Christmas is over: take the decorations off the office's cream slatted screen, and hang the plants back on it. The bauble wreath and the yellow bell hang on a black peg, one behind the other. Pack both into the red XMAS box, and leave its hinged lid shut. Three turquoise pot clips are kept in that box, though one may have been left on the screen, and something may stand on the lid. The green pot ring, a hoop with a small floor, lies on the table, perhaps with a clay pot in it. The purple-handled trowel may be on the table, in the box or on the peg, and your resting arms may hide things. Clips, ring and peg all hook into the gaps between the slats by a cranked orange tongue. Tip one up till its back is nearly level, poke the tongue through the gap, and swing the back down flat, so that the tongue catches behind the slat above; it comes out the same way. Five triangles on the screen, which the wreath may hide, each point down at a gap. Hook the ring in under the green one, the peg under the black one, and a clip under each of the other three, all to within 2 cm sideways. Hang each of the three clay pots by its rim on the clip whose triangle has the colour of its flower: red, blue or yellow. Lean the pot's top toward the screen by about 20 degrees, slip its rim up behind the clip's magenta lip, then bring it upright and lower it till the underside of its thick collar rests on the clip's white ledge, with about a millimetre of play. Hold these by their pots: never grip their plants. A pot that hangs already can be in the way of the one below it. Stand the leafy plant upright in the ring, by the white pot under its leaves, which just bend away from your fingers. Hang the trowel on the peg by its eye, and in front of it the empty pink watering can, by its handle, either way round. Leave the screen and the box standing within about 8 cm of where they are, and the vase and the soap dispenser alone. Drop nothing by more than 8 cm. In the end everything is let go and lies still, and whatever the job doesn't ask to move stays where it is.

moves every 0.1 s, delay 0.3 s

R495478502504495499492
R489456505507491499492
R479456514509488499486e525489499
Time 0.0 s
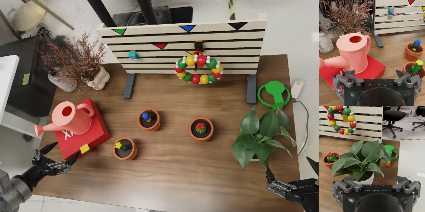C562 R542675279486560579599505514102e520632136 L377674299531560573593499462102e357623153

R470465522509487500490e532494504
R466483521506489501487
R466491520505491502491
R466496519504492502494
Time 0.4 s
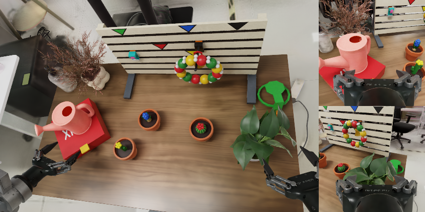C562 R536661283476551582596503527091e525630136 L377674299531560573593499462102e357623153

R480497512503495501500e520498506
R479498511502495501493e522495506
R471502512501494501493
R465501515502493502495
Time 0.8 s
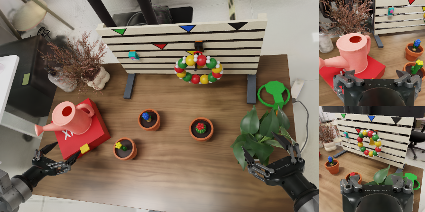C562 R523657290465545582592503538081e534632140 L377674299531560573593499462102e357623153

R478499510502496501500
R479500510501496501494e518500511
R472501512502495501494e524502516
R464501514502493502495
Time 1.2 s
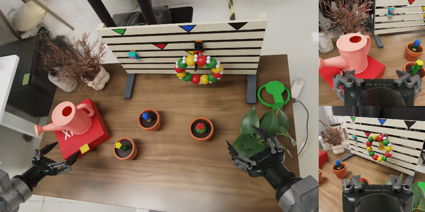C562 R512657295458543580589504545075e541633145 L377674299531560573593499462102e357623153

R478501508501496501500
R479501509501496501493
R471503512501495501493e518507521
R465503514502494501495e520509527
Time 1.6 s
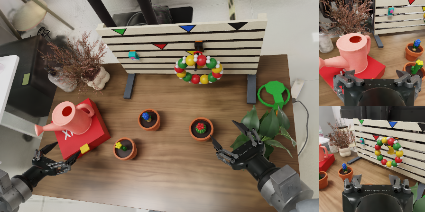C562 R502657299452540578586505551069e548635151 L377674299531560573593499462102e357623153

R478502507501496501500
R479502508501496501493
R472504511501495501493
R465505513501495502495e510514530
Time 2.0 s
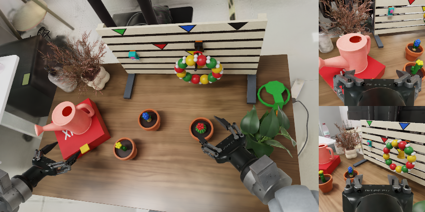C562 R491658303447538575583505556063e553639159 L377674299531560573593499462102e357623153

R479503509501497501500e511505520
R478504507501496501494
R472505510501495501494
R465505512501495501495
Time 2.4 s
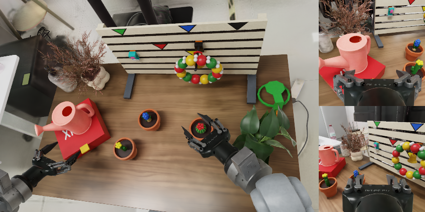C562 R480659307442536573579506561057e555644168 L377674299531560573593499462102e357623153

R479503508
R478503508500497501493e503507521
R472506511500496501493e502510528
R465507512501494501495
